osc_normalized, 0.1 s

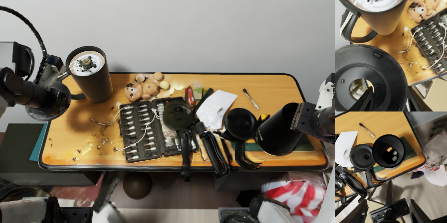R 192 -380 278, 36 -15 -92, -39 -92 0, 59. L 296 278 218, 38 -15 -91, -33 -94 1, 49. Camera -78 -37 826, 49 0 -87, 0 -100 0

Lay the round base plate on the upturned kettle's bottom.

[0.000, 0.000, 0.000, 0.000, 0.000, 0.000, -0.29, 0.105, -0.053, 0.019, -0.002, 0.008, 0.018, 0.08]
